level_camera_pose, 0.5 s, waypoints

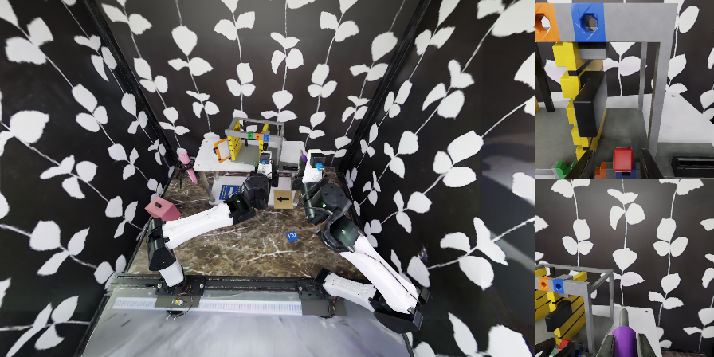R 122 390 398, -8 -14 99, 100 0 8, 18. L 12 496 489, 17 -1 99, 99 -1 -17, 33. Camera 908, 2 77 64, 100 -2 0
R530598350492486599600500508018 L503624372517499599599499483033

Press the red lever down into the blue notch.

R530598350492486599600500508000 L505625375519500598598499481027
